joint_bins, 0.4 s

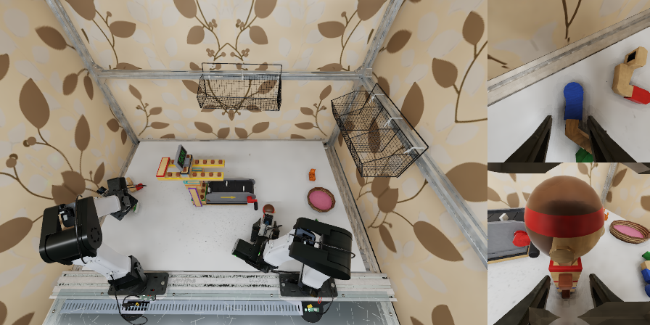R joints 70 92 21 -2 70 71, 219 -171 55, 91 -24 -34, -25 -97 2, 58. L joints 19 93 38 -6 -20 -37, 297 475 31, 31 49 -81, 87 -48 5, 53. Camera -112 -76 867, 63 1 -78, 1 -100 0

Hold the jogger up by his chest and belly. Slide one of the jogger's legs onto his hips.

122 130 124 150 125 112 157 130 134 128 134 130 131 144
